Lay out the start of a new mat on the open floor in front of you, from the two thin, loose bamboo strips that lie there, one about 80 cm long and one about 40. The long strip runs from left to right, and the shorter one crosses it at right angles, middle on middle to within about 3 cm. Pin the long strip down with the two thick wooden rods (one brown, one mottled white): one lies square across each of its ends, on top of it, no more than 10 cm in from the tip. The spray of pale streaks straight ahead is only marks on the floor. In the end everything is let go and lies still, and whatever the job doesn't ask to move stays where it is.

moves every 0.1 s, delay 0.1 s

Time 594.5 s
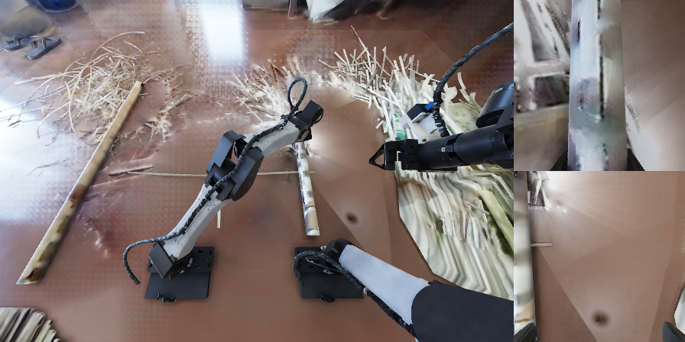C564 R589584297502594534600500495092 L550632360530577556594466498040

R495491505505496501500 L497516510505495502490
R495491504505497501500 L497515510505495502529
R495491504505497501500 L496515509505495502529
R496492503504497501500 L496510509505495503526
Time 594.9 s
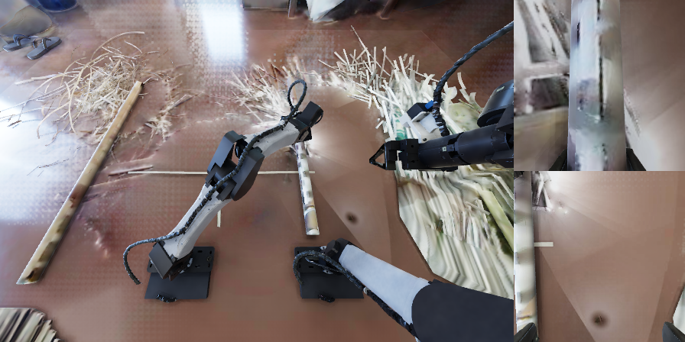C564 R588584298501594535600500497092 L551632361531576557593464497054

R497494501503498500500 L491512505502495505500
R498496500 L489513502500495507500
R499497499 L489511501500495507500
R500498499 L488509501500495507500
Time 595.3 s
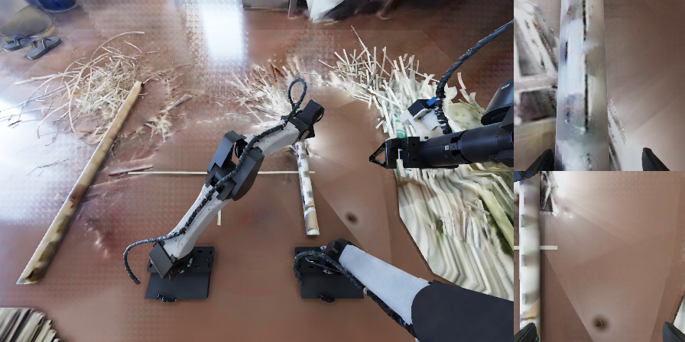C564 R588582299500593538600500500092 L552630363533573560592461496067

L487511500499495508500
L487511500499495508500
L487511500499495508500
L487515499499495508500
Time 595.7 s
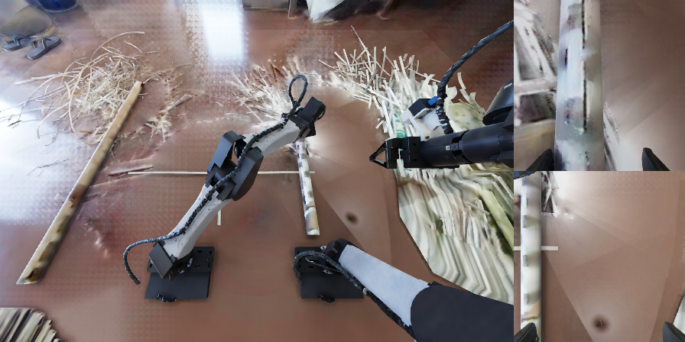C564 R588582299500592538600500500092 L552628363534573560592461496067

L486517499499495508500
L486518499499495508500
L486518499499495508500
L487517499499496508500
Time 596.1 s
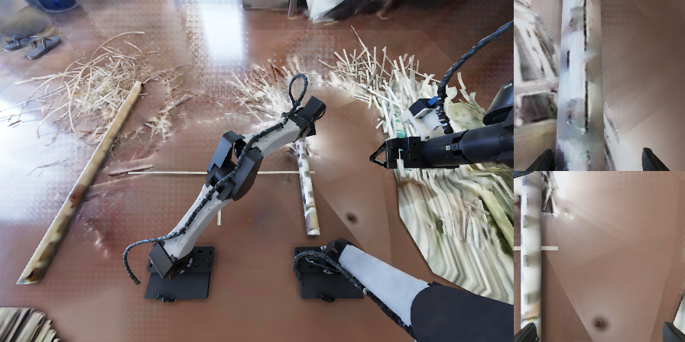C564 R588582299500592538600500500092 L552627363532573560592461497067

L490516499499497506500
L493514499499498505500
L496513499499499503500
L498513498
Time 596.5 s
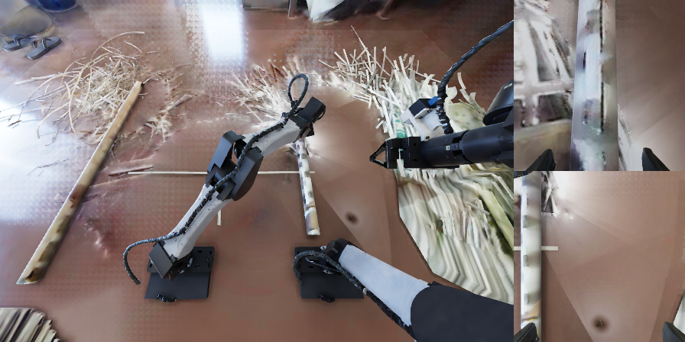C564 R588582299500592538600500500092 L549628363527574562594465500067

L500512498
L500512498
L500511498
L500509499
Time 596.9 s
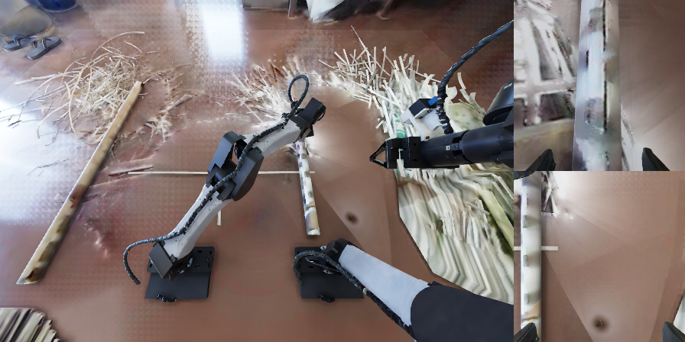C564 R588582299500592538600500500092 L549629363526574561594466500067

L500505500
hold
hold
hold
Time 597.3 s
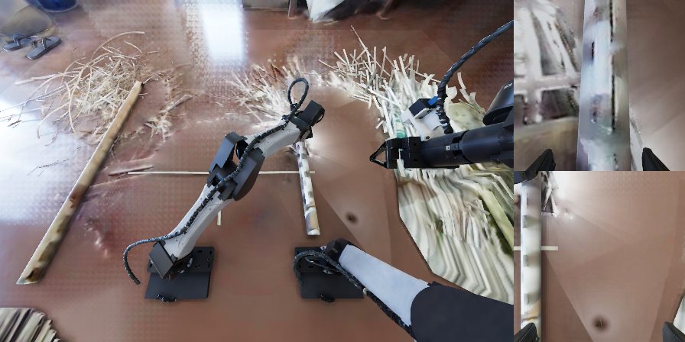C564 R588582299500592538600500500092 L549632363526575561594467501067

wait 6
L500492498
L499486495
L493468488
L488447483
L478437482
L472434484503500497500
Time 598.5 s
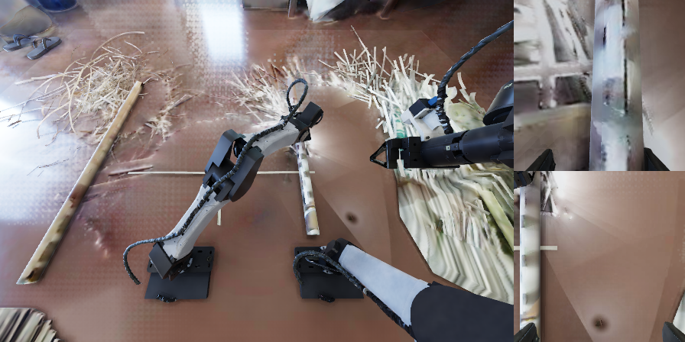C564 R588582299500592538600500500092 L546630359524578558595470501067

L466440486504500497500
L475454492504500496500
L470464498504500497500
L465470499504501498500
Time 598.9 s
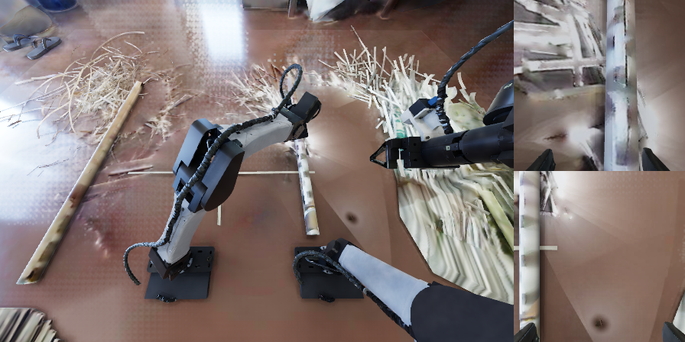C564 R588582299500592538600500500092 L537618353524577558595469502067

L458471496503501499500
L467467499504501498500
L468464501505502498500
L467467499505503499500
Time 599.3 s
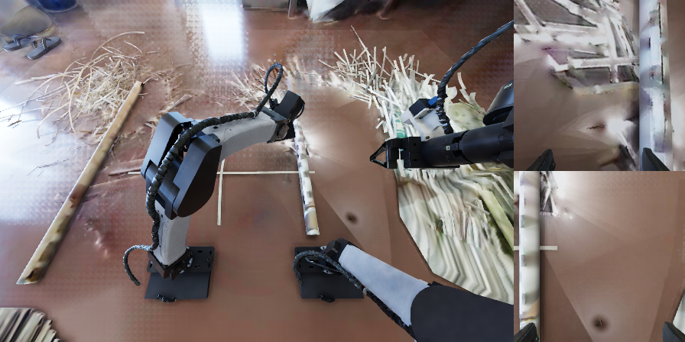C564 R588582299500592538600500500092 L525617351522579557595470504067

L459473495504503500500
L466474497504503500500
L466474499504503500500
L466474498504503501500
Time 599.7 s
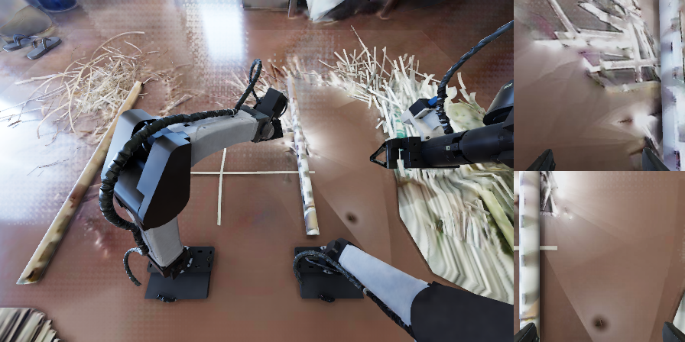C564 R588582299500592538600500500092 L513615349521580557596472504067

L459477495503503502500
L466478497503503502500
L465478497503503502500
L464480496502504503500
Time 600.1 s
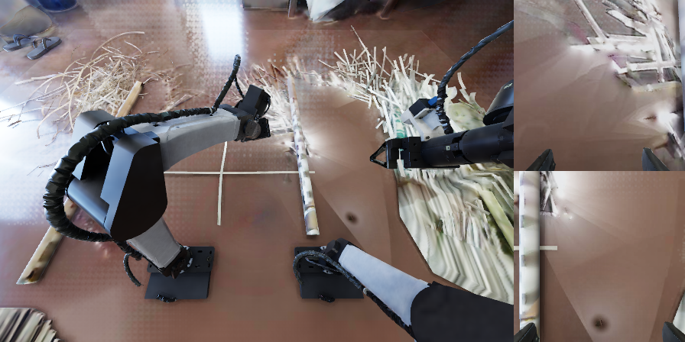C564 R588582299500592538600500500092 L501613348520580556596474504067

L457483493501504504500
L464482495502503503500
L464483493501504504500
L463485491501504504500
